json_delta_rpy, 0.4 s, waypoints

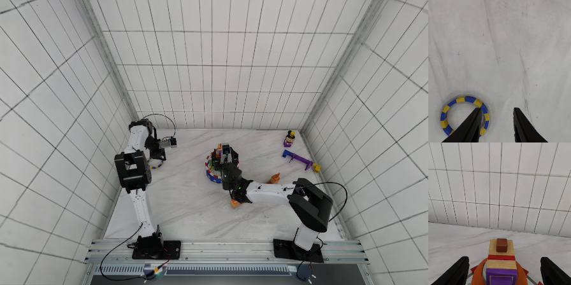R 374 17 244, 99 11 -3, 11 -99 3, 73. L 430 337 114, 4 -31 -95, -96 -29 6, 31. Camera -129 61 893, 65 0 -76, 0 -100 0

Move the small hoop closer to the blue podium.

{"right": {"position": {"x": -2.0, "y": 0.9, "z": 21.2}, "rotation": {"roll": 2.4, "pitch": -1.6, "yaw": 0.5}}, "left": {"position": {"x": 0.9, "y": 47.6, "z": -29.5}, "rotation": {"roll": 13.1, "pitch": 1.9, "yaw": 6.2}, "grip": 0.33}}
